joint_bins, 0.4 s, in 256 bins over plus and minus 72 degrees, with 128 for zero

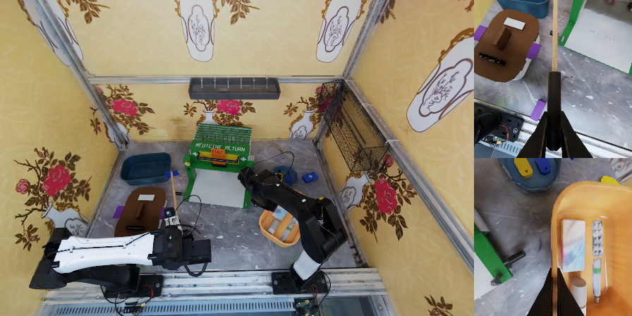R joints 32 94 68 -66 25 66, 275 -219 104, 20 -38 -90, -58 -79 20, 5. L joints -83 77 64 -83 -35 -101, 119 124 171, 56 16 -81, 28 -96 0, 18. Camera -130 -64 895, 64 -2 -77, -2 -100 1

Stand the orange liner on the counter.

128 131 118 140 128 128 0 128 128 128 128 128 128 0
